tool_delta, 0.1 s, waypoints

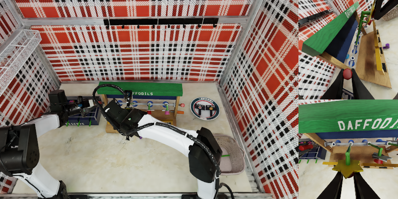R -100 654 463, -4 64 77, 100 8 -1, 24. L -263 681 545, 86 22 46, 26 60 -76, 19. Camera 877, -1 77 64, 100 1 0

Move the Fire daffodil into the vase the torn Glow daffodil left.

R500500502499500500476 L500500500500502501481
